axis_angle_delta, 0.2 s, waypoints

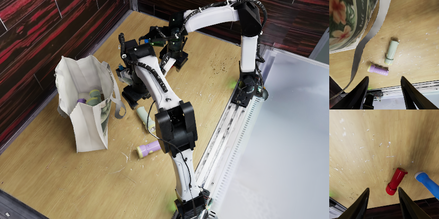R 316 -199 100, 8 -10 -99, 99 -10 9, 59. L 315 73 180, 10 3 -99, -31 -95 -6, 65. Camera -17 518 969, 25 -48 -84, -89 -46 0

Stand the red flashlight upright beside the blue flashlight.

right position: 2.0 -1.4 -0.2; rotation: -0.64 0.42 -0.64 9.9; gripper: 6.4
left position: 1.7 -1.2 -2.2; rotation: -0.07 -0.12 -0.99 5.2; gripper: 6.6
